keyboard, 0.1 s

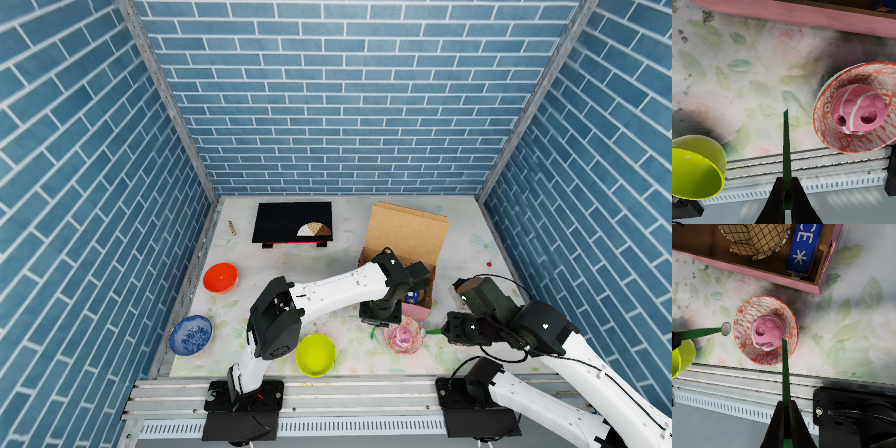R 280 705 247, -30 92 27, 95 30 1, 5. L 115 748 284, -1 100 -4, 99 1 -16, 6. Camera 889, 1 77 64, 100 -1 0

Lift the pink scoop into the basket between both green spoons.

R> x5 L> f3 x3
